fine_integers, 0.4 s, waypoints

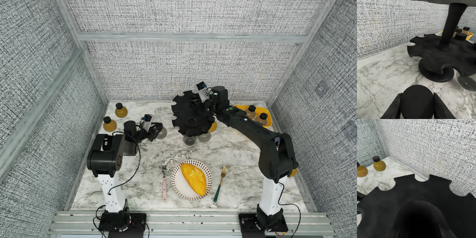R 518 -17 252, 69 61 -39, 66 -75 -1, 38. L 456 177 111, 67 -72 -21, -72 -69 9, 41. Camera -126 66 888, 63 0 -77, 0 -100 0
51837,-1657,25195,-21832,-8061,-14455,3759,45593,17727,11081,19473,-7473,15170,4050

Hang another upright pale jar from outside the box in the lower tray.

51832,-1658,25195,-21824,-8065,-14444,3164,41827,12494,11863,18282,-8616,14995,3500
